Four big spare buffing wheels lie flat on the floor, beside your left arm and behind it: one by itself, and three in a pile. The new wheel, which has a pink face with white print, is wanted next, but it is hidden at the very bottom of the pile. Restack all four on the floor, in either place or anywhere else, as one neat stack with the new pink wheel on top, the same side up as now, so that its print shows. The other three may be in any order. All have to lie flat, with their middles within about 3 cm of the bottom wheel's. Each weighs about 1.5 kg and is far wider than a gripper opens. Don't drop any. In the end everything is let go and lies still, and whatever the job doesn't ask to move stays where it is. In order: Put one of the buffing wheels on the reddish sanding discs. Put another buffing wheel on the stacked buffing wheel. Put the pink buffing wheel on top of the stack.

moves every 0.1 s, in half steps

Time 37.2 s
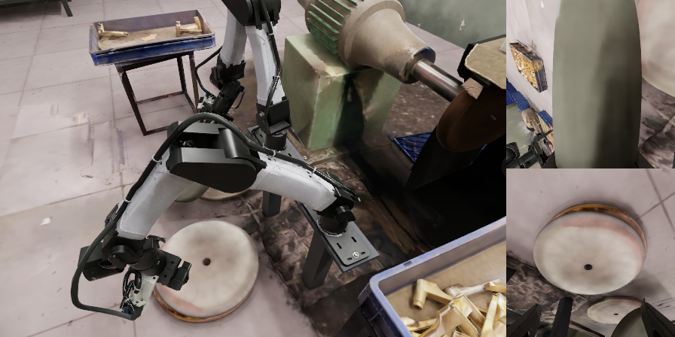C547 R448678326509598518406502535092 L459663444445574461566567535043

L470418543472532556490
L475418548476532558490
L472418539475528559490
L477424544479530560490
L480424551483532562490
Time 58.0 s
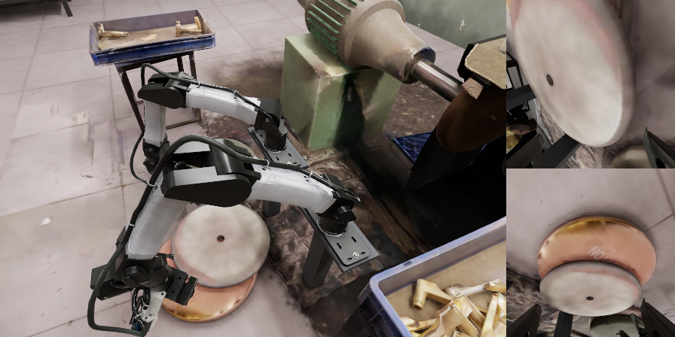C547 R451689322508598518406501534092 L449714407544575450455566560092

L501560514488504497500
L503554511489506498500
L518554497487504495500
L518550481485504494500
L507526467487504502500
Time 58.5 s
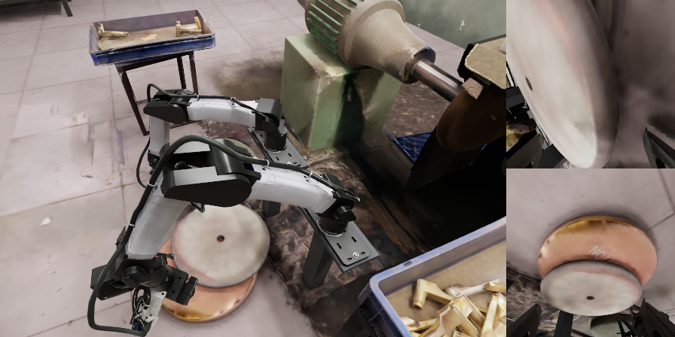C547 R451689322508598518406502534092 L451726407547570446458571556092

L506492457491504504500
L506478455494504506500
L510472455495504504500
L489452471496508507500
L475430483495510504500
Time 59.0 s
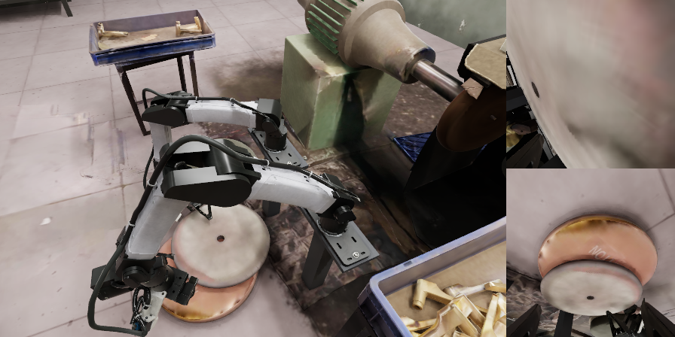C547 R451689322508598518406502534092 L458726400547569445457573554092

L464420491496510507500
L459416490495510509500
L461404491490512506500
L461394491486512504500
L466380487481512501500
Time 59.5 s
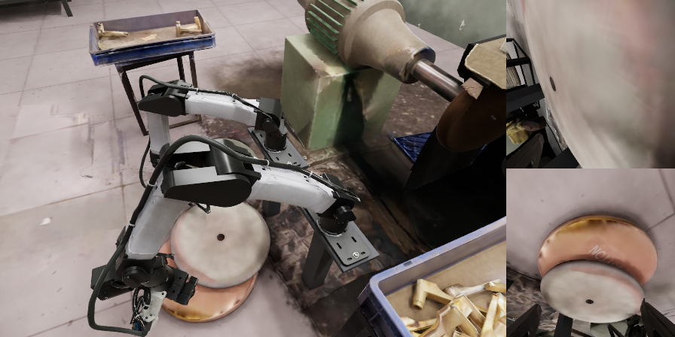C547 R451689322508598518406502534092 L457715400549567444460574554092

L471374483477512500500
L475372479475512499500
L481374477475512499500
L486380473475510499500
L489388468477510500500
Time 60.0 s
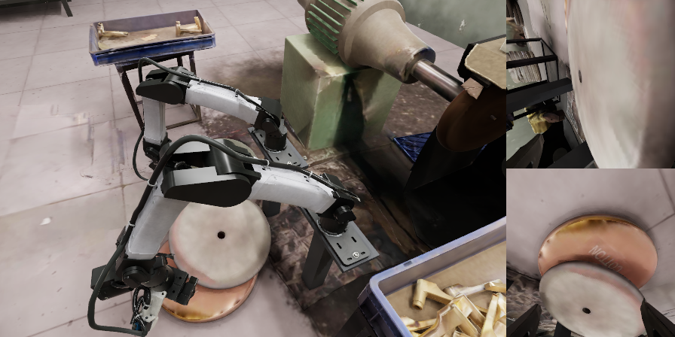C547 R451689322508598518406502534092 L458697397554558438466582547092

L491400467479510504500
L492408470485510505500
L489420471487510506500
L487430474490510506500
L485444478490510506500
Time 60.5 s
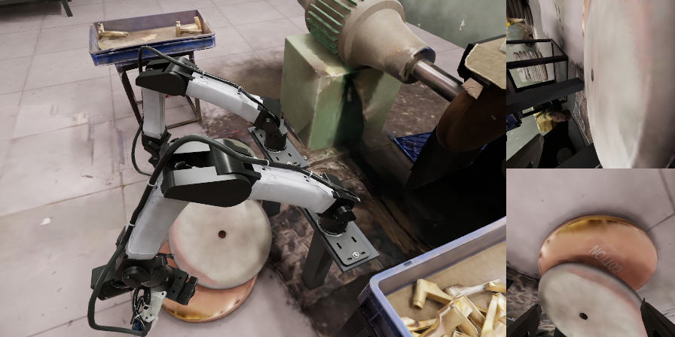C547 R451689322508598518406502534092 L460689395553555436466583544092

L483452481491510504500
L482456483491510504500
L482456483491510504500
L482456483491510504500
L482456483491510504500
L482456483491510504500
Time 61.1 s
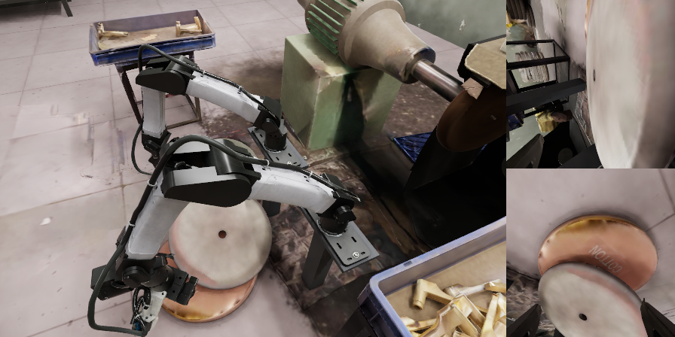C547 R451689322508598518406502534092 L460687394553554435467584543092

L481462484493508505500
L483474490494508506500
L484486495497506505500
L488490500498504503500
L490492501
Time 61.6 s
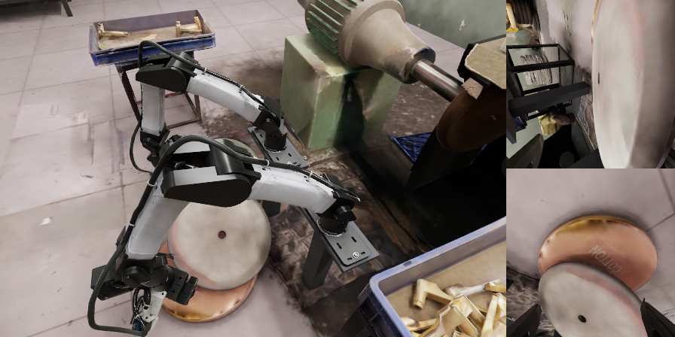C547 R451689322508598518406502534092 L459684392551553433467585542092

L490492501
L489518507498504496500
L488544512496506491500
L483574518496506491500
L489594523497504494500
L499588525497504494500
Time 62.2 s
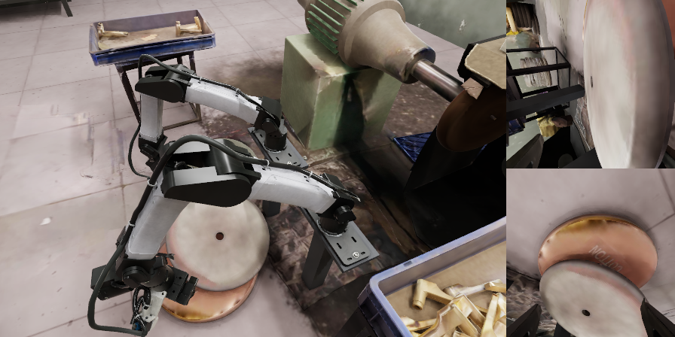C547 R451689322508598518406502534092 L455692394551552431469585542092

L506590522499502495500
L510594519500500493500
L514596520500498493500
L522598518500498493500
L528598516501496491500
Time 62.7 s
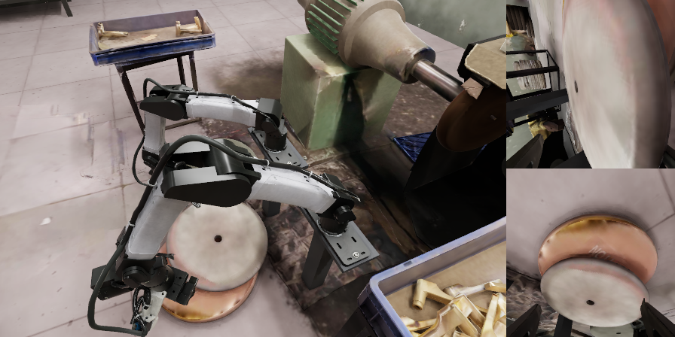C547 R451689322508598518406502534092 L451708397549552430469585542092

L530576513501496491500
L536568509502496492500
L539566509502496492500
L541572510502494492500
L542574511502494492500
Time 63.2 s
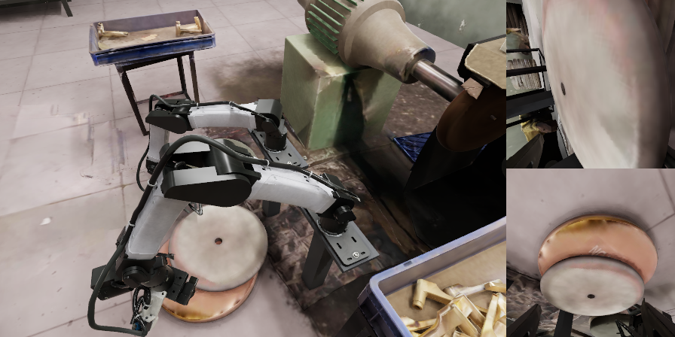C547 R451689322508598518406502534092 L452721398550552431468585542092

L545560506503494490500
L544558500504492493500
L531534495505494499500
L518510492505494503500
L519506495506494501500
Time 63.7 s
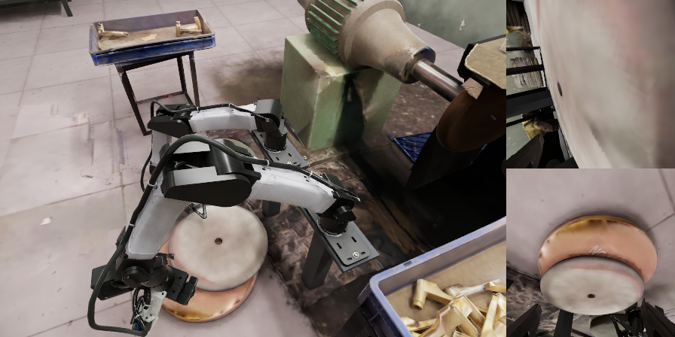C547 R451689322508598518406502534092 L455723396552551431470586541092

L508506502508496502500
L499490506505498503500
L494470506
L491452504503500502500
L487448502
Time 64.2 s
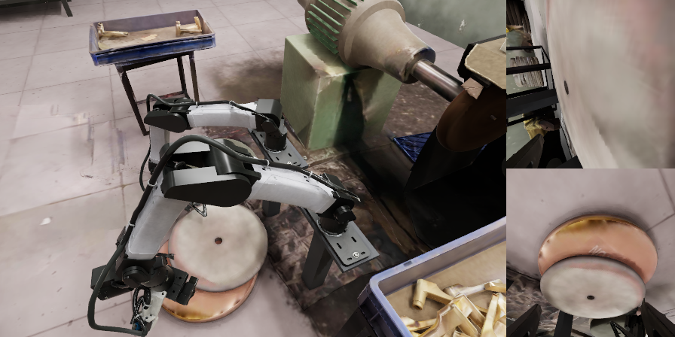C547 R451689322508598518406502534092 L456718395552551431469586541092

L488438500
L487432499502502504500
L490424497
L494422494
L496422491
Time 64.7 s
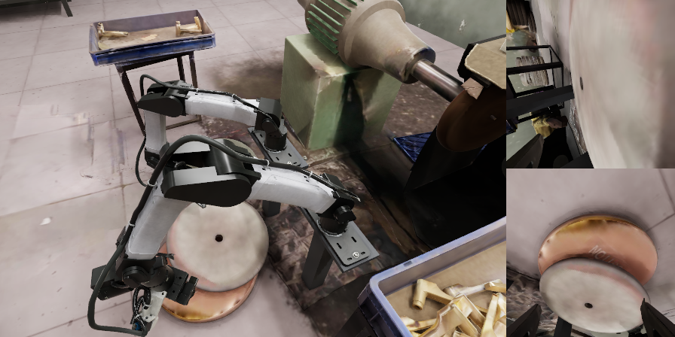C547 R451689322508598518406502534092 L457703394552551431469586541092

L500422488
L501430487
L501434487
L501444487
L500450488
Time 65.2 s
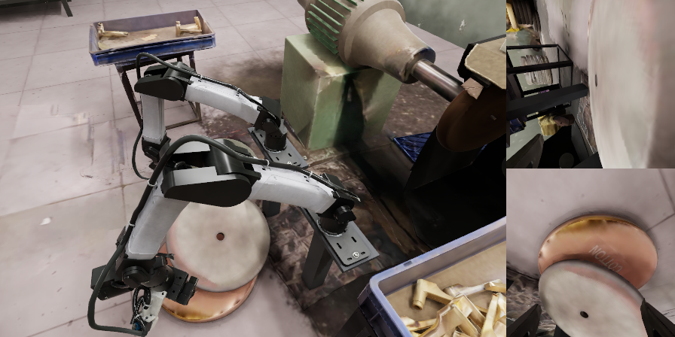C547 R451689322508598518406502534092 L460689391552551432469586541092

L496464491
L494476494
L491486499
L490490501
L488494500
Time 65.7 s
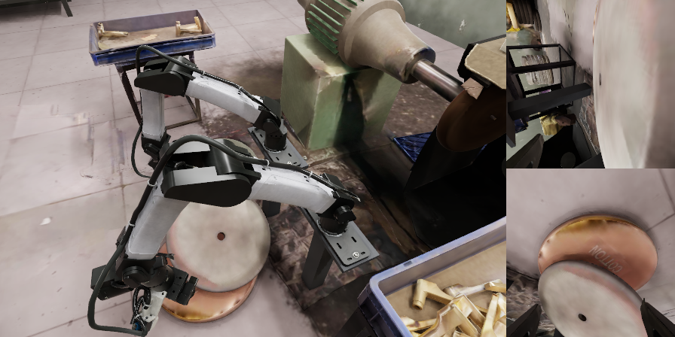C547 R451689322508598518406502534092 L461686389552552432469586541092

L488494500
L487494502
L488494500
L487494502
L487494502
L486486501497508501460
L484480500496512500460
L484480500497512501460
L486486501499510502460
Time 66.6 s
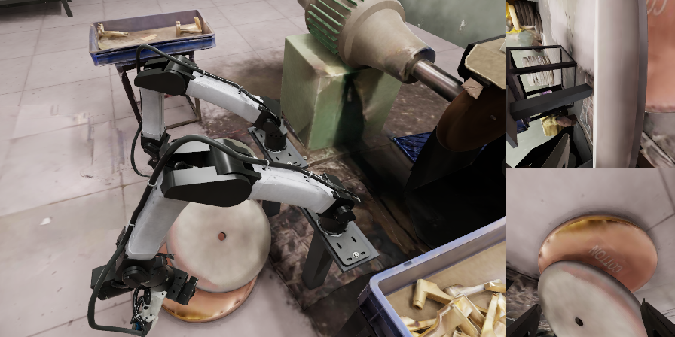C547 R451689322508598518406502534092 L460685389551552432469586541034

L487488502499508502460
L490492501500508500477
R502510497502500497500 L493488496500508500482
R506522494501500494500 L495484493500508500482
R496518486 L497464489508508507482
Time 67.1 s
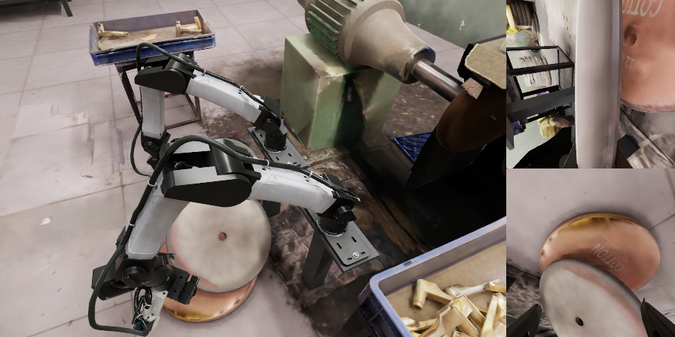C547 R452689323510598519406503534092 L460685389550554432467584542019

R486516480 L496444486514508513490
R482514476 L497426482522508518490
R482516471 L497420482526508522490
R483514469 L500422479529510522490
R484512468500500500500 L505424475530510520490
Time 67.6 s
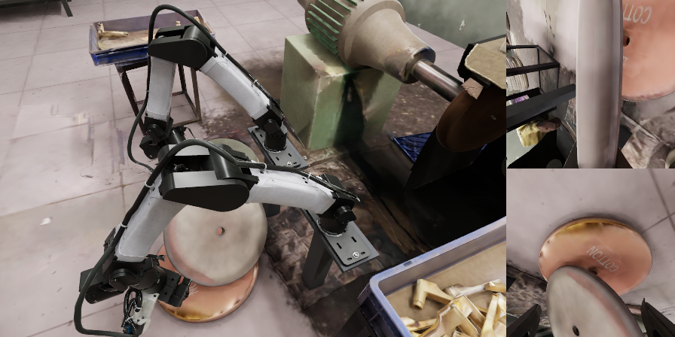C547 R448686320510598519406503533092 L462672386540574445452568556018

R486510473 L507432472530512520490
R488510477499502502500 L510436471532512521490
R490510481 L510442471532514521490
R496510484 L505448471531516523490
R495512485 L499456469522516518490
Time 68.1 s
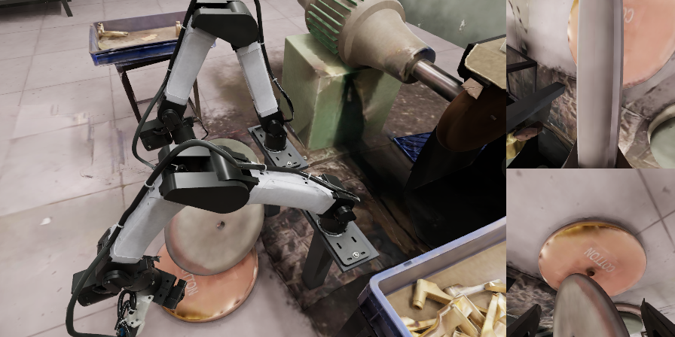C547 R446684318509598519406502534092 L466660382526590466441543568018

R495514485 L491462467514516515490
R496516484 L484464460496516507490
R497516485 L482460452481514501490
R497516485 L487452444466514494490
R497516485 L492442430457510491490
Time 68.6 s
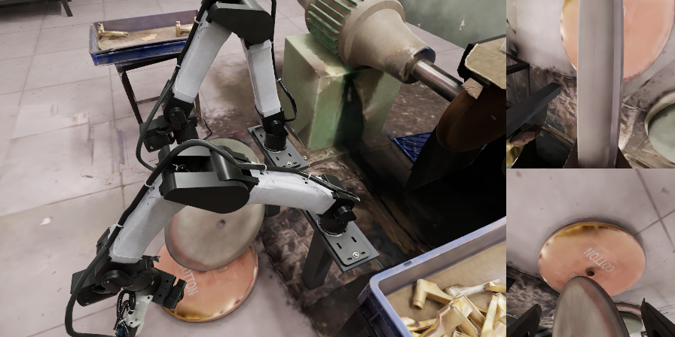C547 R446684318509598519406502534092 L468658380523593473442536573018

R497516485 L496430415445510487490
R497516485 L497420401437510484490
R497516485 L487410402430516485490
R497516485 L477404408427522483490
R500518488 L458402425426532485490
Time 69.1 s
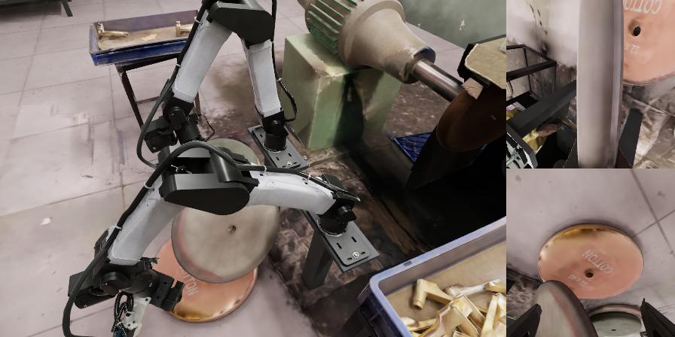C547 R445684317508598518406501534092 L474653374534584458452554569018

R505518496 L442400441426542487490
R504512500 L421398461429550495490
R500506500 L408392475432552502490
R500504500 L416400486436556502490
R500504500 L427408494437558501490
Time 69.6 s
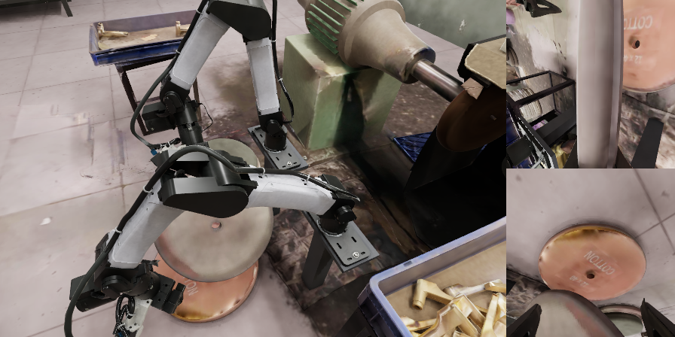C547 R445685317509598519406502534092 L467648379524577441470564571018

R500504500 L427414502439558502490
R500504500 L428418509438558503490
R500504500 L429418514440556507490
R500504500 L428418521443556511490
R500504500 L428418525443556515490
